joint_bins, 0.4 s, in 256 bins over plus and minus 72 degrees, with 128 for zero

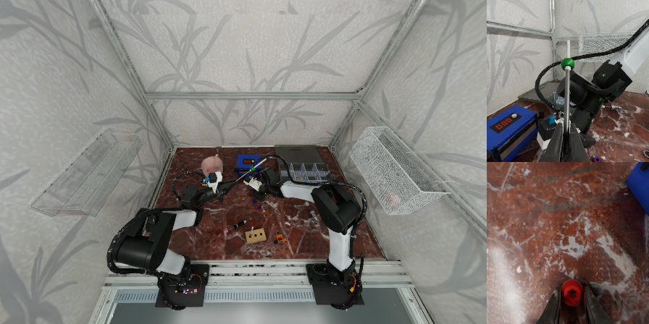R joints 34 119 70 -6 -17 -24, 377 10 15, 29 56 -77, 89 -45 1, 21. L joints -12 90 25 76 54 -8, 317 99 216, 40 -91 11, -92 -40 0, 6. Camera -45 55 798, 63 1 -77, 0 -100 -1

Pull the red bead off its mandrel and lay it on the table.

128 125 130 123 129 128 121 128 128 128 128 128 128 0
